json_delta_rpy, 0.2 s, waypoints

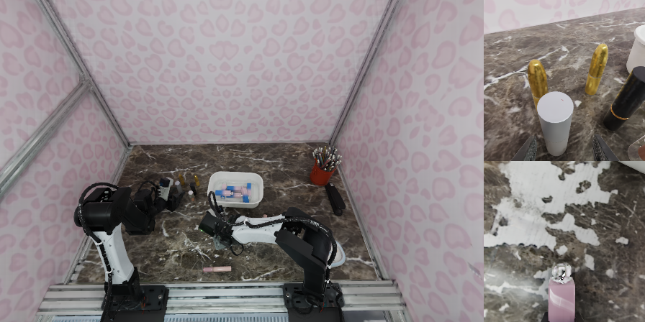R 204 -1 18, 32 10 -94, 33 -95 1, 19. L 413 226 32, 80 -49 -34, -51 -86 6, 49. Camera -115 -56 885, 64 -1 -77, -1 -100 1

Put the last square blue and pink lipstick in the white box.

{"right": {"position": {"x": 0.0, "y": -0.7, "z": 2.3}, "rotation": {"roll": 0.0, "pitch": 0.0, "yaw": -0.5}, "grip": 0.00}, "left": {"position": {"x": 8.5, "y": 1.3, "z": 22.4}, "rotation": {"roll": 0.0, "pitch": -4.9, "yaw": 0.5}, "grip": 0.53}}
